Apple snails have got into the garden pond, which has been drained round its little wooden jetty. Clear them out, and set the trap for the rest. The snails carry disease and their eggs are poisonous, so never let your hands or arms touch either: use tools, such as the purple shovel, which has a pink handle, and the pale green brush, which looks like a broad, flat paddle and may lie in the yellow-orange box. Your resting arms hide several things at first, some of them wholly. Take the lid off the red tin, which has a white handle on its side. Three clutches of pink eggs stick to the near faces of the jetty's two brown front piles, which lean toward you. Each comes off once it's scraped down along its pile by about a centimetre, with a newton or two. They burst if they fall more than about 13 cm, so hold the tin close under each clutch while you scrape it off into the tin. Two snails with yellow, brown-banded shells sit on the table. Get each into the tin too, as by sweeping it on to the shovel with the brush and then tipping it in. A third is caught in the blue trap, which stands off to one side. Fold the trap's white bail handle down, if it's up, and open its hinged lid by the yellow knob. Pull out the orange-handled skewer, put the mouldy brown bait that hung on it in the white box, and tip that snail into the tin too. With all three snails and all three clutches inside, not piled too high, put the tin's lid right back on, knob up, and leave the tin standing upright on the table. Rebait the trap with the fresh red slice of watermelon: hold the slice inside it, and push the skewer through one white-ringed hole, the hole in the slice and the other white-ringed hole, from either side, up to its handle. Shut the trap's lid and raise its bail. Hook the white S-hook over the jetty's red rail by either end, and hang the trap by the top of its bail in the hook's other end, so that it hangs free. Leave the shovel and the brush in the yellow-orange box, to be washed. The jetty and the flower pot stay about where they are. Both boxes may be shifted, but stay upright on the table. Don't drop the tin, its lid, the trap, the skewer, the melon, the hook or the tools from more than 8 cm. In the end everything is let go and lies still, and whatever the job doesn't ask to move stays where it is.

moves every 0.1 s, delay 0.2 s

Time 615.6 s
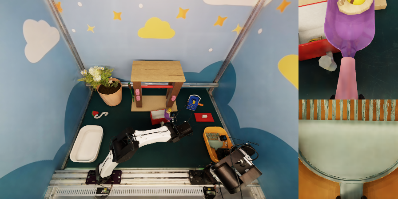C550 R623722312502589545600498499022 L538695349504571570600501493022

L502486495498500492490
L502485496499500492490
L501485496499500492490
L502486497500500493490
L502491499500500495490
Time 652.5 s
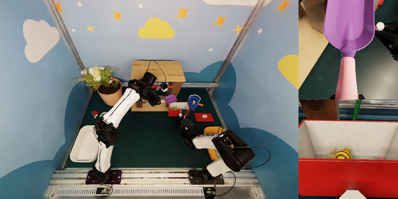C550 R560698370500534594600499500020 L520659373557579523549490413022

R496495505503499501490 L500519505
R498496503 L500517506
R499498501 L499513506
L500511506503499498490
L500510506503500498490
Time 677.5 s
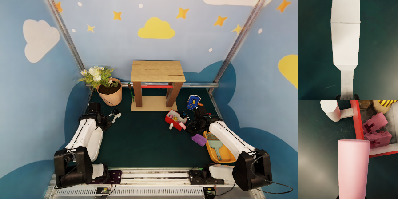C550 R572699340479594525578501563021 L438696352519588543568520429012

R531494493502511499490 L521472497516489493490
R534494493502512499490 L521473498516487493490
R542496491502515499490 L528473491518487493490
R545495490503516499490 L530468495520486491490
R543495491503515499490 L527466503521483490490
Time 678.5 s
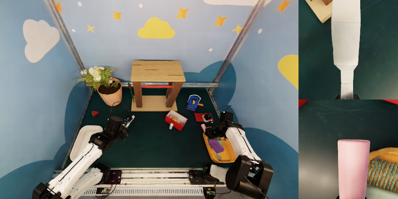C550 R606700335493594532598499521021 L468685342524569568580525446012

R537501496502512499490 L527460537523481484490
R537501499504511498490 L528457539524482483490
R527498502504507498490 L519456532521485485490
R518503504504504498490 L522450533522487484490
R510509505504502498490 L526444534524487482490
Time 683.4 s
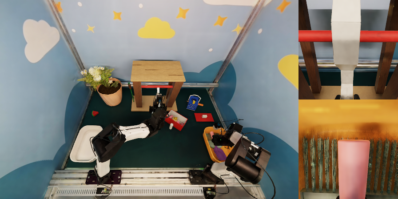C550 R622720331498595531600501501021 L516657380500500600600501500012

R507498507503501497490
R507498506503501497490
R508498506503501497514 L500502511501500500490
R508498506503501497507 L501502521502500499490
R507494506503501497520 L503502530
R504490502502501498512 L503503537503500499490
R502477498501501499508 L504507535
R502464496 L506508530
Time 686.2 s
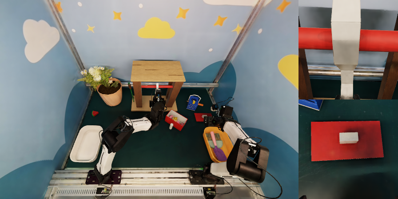C550 R616700363515581556599489490090 L516661396500496600600497500012

R498487537515511495500 L500519506499500503490
R498485540517512494500 L500517505499500503490
R493486546518511494500 L500511502
R496485538516510495500
R495485537519510496500
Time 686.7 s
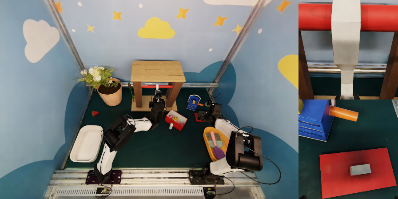C550 R609702376521573565598487482090 L516666397500497600600500500012

R491484539522511498500
R485488541523510499500
R488490532519509499500
R491490524517508501500
R493489519517508501500
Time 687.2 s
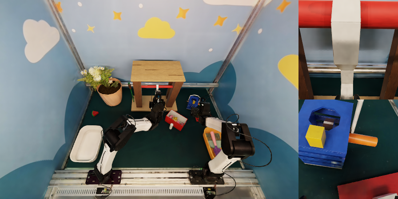C550 R601706388526562574596489475090 L516666397500497600600500500012

R491491517515507502500
R491494515513506502500
R493493513512506502500
R496491511511506501500
R497491509510505501500
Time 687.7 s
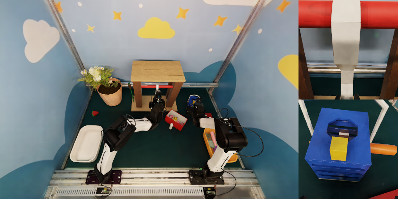C550 R596708393528554580595495470090 L516666397500497600600500500012

R497492508509504501500
R497493508508504501500
R496494508508504501500
R497493507507504501500
R499491505506504500500
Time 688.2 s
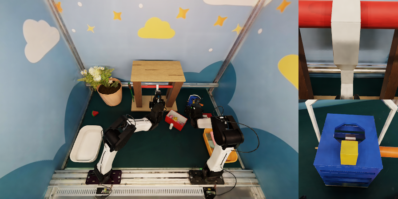C550 R594709395528549582595498468090 L516666397500497600600500500012

R502489504505504500500
R502490503505503500500
R502491503504503500500
R502491503504503500500
R502492502503503500500
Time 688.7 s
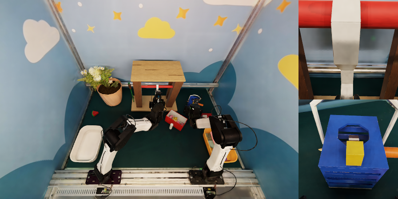C550 R593708396529548583595500467090 L516666397500497600600500500012

R501493502
R500495502
R500495502
R500496502
R499496502
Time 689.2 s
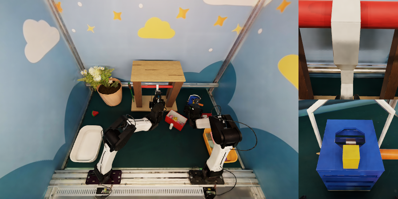C550 R594708396531546583594500465090 L516666397500497600600500500012

R499496502
R499496502
R500496502
R500497502
R500497501
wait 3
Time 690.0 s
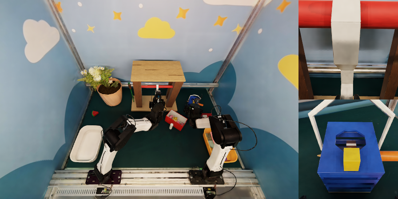C550 R594707396531546583594500465090 L516666397500497600600500500012

R504504511 L500500500500500500514
R508509522 L500500501500500500510
R507511520 L500500500500500500529
R505517509 L500500500500500500520
R504517498496499499500 L500500500500500500511
R503515497496499499500
R503515497497499499500
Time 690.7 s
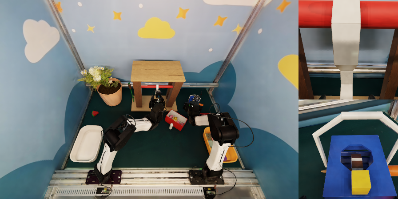C550 R594706403531543585594502465090 L516666397500497600600500500042

R503515497497499499500
R503514498497499500500 L500500494
R502511498497499500500 L500500489
R504510504 L499501477
R505510510 L499496466
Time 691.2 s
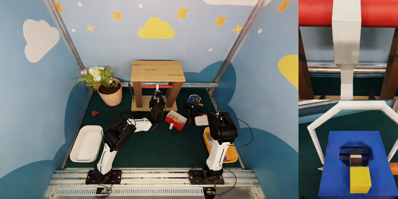C550 R595709403530544584594501465090 L516668396500497600600501500042

R507511518 L495490458501503498500
R508508524 L489483456502506497500
R505501520 L480483465501512497500
R501498511 L477487473500517498500
R499496505 L478493480499522500493
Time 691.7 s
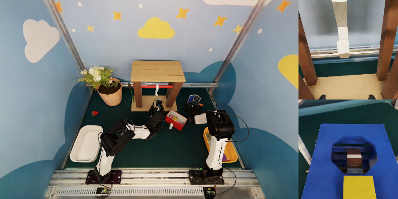C550 R597714408531546583594500465090 L514673381507502600600506493042

R498496504 L480497482498525500493
R498495504 L484499481498528501492
R499496504 L487499478498529501495
R499496504 L489500476498530502493
R499497503 L490501475497531503495
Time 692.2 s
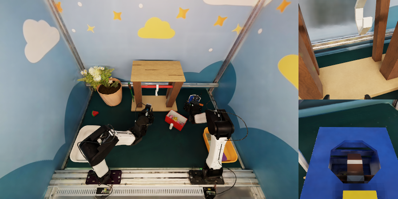C550 R597714408530546583594500466090 L501677373531510595595507468032

R499499501501500500495 L490504474497532504494
R500500500500500500495 L490508472496532505500
R500501500500500500475 L490511470496533506494
R500501499500500500477 L490512468496533506500
R499501499500500500482 L490512467496534506494
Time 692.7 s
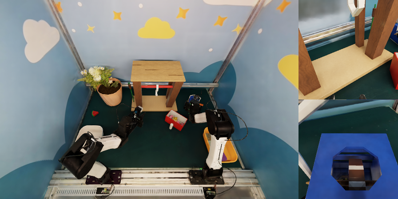C550 R597713409530545584594501466075 L492680366557517580580507441022

R500501499500500500484 L489512465495534506500
R501490499500500500484 L489513463495535506493
R501479499500500500484 L488513461495535506495
R495467492501499500490 L489511462495533505495
R490456485502498501490 L490506465497532503500
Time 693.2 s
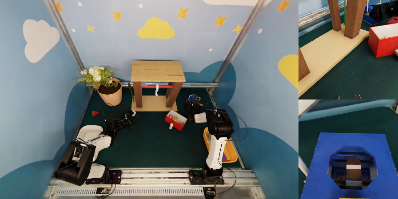C550 R597713409530545584594501466074 L483687358578528557557506418012

R489452484504499501490 L493501470498527502500
R484448480508498502490 L493502472498525501500
R478450477511497502490 L493506472496523501500
R475453470511497503490 L490507472495523501500
R482459479511498503490 L493504475495518499500
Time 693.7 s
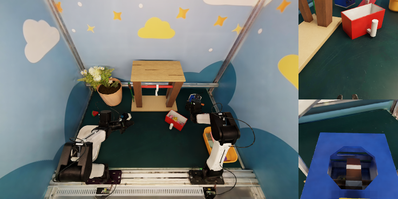C550 R594704402527547584595501469074 L477690351588534533533506406009

R484455481513499503490 L492502473495518499492
R484453479514499503490 L491502471494518498492
R480450472514499504490 L488502472494519499500
R483452480514499504490 L492498474495515497500
R484451480514500504490 L498493475496510496500
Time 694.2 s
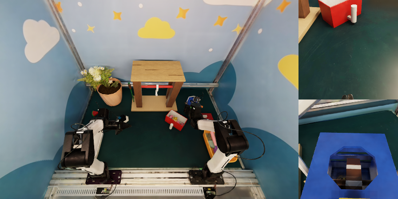C550 R586698390521544587597504474074 L472695348590540514513504401000

R485455476513501504490 L501490480496506495500
R481458469512500504490 L502489488497503495500
R486463475511501503490 L501489493497501496500
R485466476508502503490 L501490496496500496500
R483470473506504503490 L501490497496499496500
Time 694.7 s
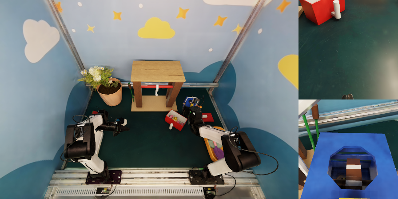C550 R577686381515536592598510480074 L472696342591540505504503400000

R478472466504504503490 L501491497496499496500
R485476472504504503490 L502493497497499496500
R487482473500507502490 L502495498498500497500
R486489472497509501490 L501496499
R479490467494510501490 L500498500
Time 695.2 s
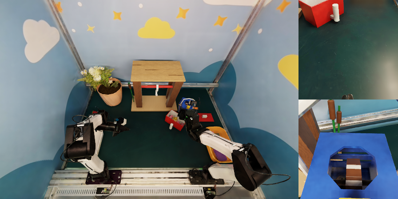C550 R568680372513535593598512482074 L472694341592538504504500400000

R484482475498509502490
R488479477498512502490
R488482475497514501490
R483486471494514500490
R487492475495512500490
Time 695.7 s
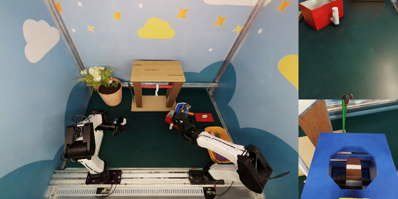C550 R556680362517546587597508478074 L472693341593537504504500400000

R492498474493513498490
R494499471492514496490
R486496468491514495490
R491493473494511496490
R495494473495512495490
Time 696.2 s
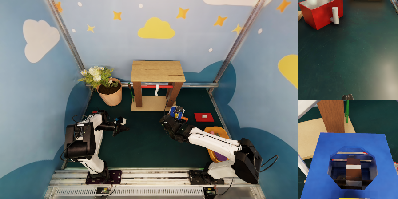C550 R542682352521558579596504471074 L472693341593537504504500400000

R497495471494512494490
R488495470493511493490
R492493474495508494490
R493497477497507494490
R492500480498505493490
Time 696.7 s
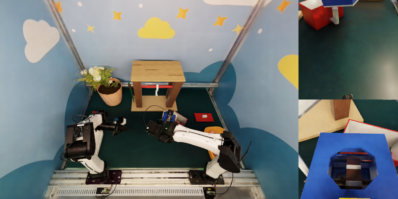C550 R529683343527566570593501464074 L472693341593537504504500400000

R483503481499503493490
R486501483500501494490
R487502488503499494490
R486502494507498494490
R478505497509496494490
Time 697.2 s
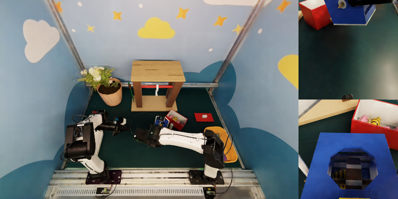C550 R519689337529569567593498462074 L472693341593537504504500400000

R483502499510496494490
R481500503513495495490
R478498507516494496490
R472500510518492496490
R478497508516493496490
